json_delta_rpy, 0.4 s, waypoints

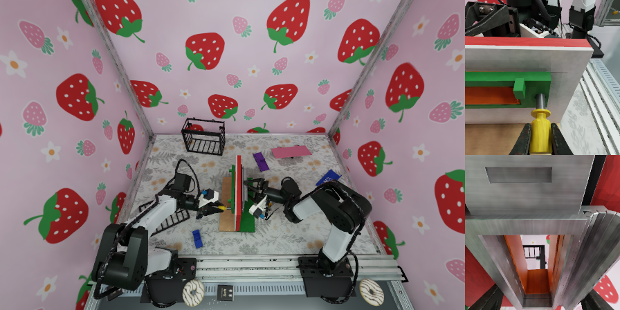R 280 1 158, 30 95 0, 0 0 100, 72. L 191 106 152, -5 -94 -35, -100 5 1, 18. Camera -117 65 878, 62 -1 -78, -1 -100 0

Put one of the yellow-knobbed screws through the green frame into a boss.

{"right": {"position": {"x": 0.0, "y": -0.1, "z": 0.0}, "rotation": {"roll": 0.3, "pitch": 0.1, "yaw": -0.1}, "grip": 0.34}, "left": {"position": {"x": -0.2, "y": -9.0, "z": -0.9}, "rotation": {"roll": 0.7, "pitch": -0.4, "yaw": 0.2}, "grip": 0.04}}
